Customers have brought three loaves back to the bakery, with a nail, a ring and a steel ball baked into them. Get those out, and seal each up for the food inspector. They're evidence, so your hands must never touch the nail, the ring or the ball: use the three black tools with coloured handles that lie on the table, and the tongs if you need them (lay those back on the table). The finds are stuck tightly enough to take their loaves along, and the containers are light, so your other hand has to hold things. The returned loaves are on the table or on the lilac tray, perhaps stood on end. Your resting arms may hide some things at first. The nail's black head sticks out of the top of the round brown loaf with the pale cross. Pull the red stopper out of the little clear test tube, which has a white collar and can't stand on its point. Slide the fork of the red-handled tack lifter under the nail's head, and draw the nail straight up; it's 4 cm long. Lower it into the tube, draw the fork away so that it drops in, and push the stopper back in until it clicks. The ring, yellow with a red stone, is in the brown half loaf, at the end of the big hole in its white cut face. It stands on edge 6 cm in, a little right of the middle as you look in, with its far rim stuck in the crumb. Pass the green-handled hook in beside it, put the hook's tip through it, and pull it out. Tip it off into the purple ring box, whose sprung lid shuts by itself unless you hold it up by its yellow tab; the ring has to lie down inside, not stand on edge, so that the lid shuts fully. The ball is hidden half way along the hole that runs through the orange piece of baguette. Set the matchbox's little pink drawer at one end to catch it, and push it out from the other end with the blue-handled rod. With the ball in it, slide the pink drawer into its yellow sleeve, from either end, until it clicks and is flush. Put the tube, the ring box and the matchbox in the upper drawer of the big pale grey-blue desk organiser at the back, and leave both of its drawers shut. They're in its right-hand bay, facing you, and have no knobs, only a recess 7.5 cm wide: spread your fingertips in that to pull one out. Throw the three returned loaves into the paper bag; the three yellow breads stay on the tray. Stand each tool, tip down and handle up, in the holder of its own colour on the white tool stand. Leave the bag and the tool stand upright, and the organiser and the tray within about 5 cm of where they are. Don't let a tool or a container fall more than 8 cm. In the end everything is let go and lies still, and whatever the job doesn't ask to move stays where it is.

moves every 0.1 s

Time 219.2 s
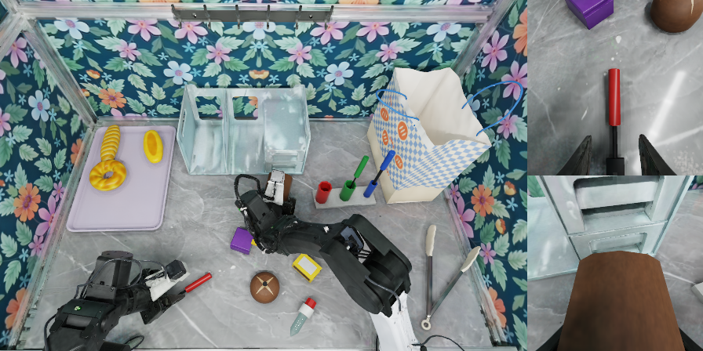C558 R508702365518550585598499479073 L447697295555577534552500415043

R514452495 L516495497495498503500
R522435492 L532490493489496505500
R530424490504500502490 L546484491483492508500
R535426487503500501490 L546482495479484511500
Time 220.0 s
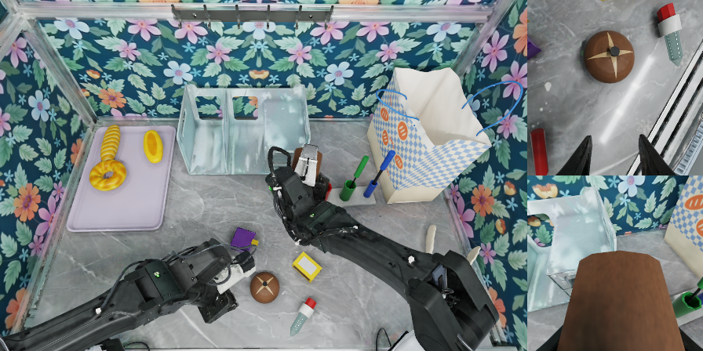C558 R525665361519546587598501478073 L483687287542590505555479419043

R535446483499496500490 L550504488486477521500
R534447484498496500490 L549512487490478523500
R535448486498497500490 L548520487495479525500
R535447488499497500490 L548523488498479526500
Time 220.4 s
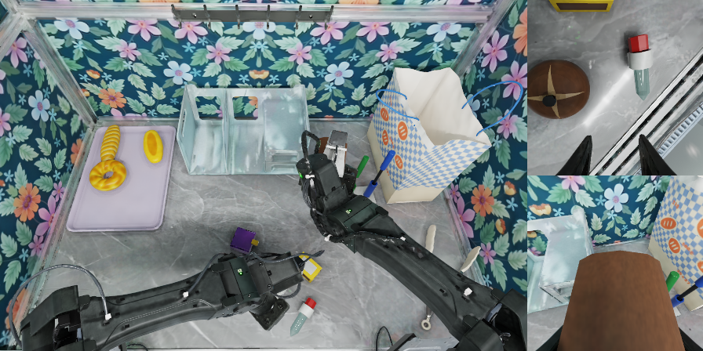C558 R537651358519547586598500479073 L507689282526596498568480429043

R536447489 L547523490500480527500
R538448489 L544523491501481528500
R540448492500497501490 L518517496502485523500
R541448494500497500490 L492512499502488518500
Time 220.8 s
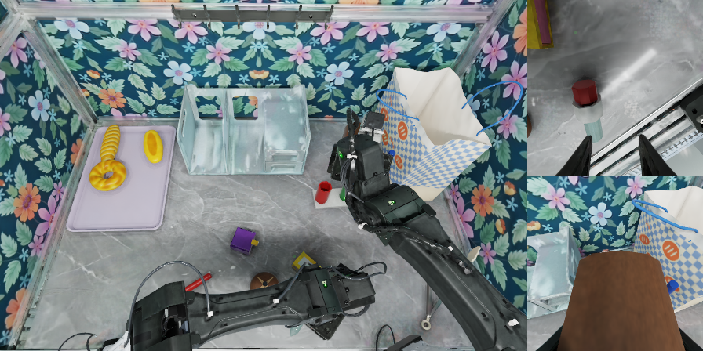C558 R551637358520547586597500477073 L528695278512599498578489438043

R545449498500497500490 L471506502502491515500
R546451500500496500490 L474502505503494512500
R549456506499495500490 L480502505503496510500
R548461511499493499490 L482502506504496509500
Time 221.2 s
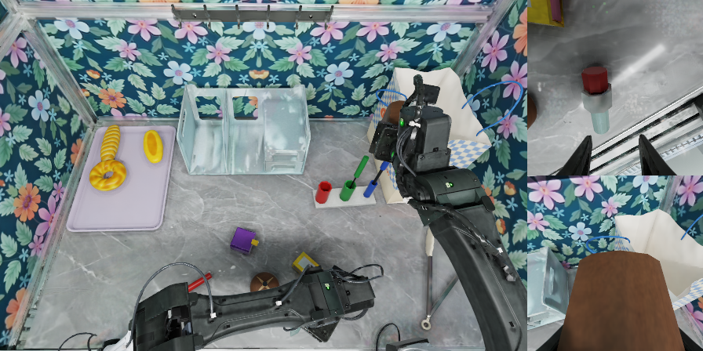C558 R571623361524547585596500473073 L524696278505600498581495441043

R545472520498492499490 L486501505503497507500
R541483526497491499490 L490501504502498504500
R535489532497490500490 L495501502
R532489535499490500490 L498501501
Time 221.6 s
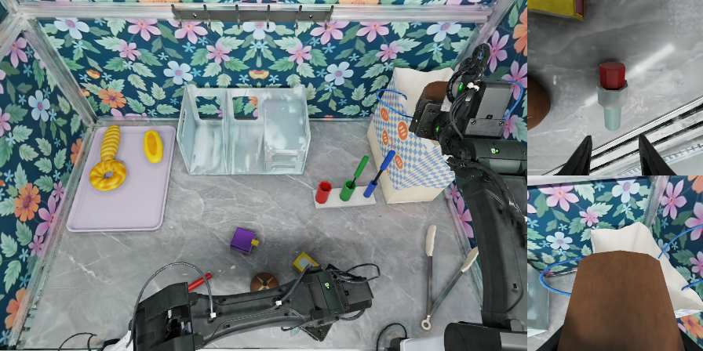C558 R589620371524551583596497474073 L521696279501600501582500443043

R529490539502490500490
R529492541504491500490
R527497545506493500490
R525498548508495499490
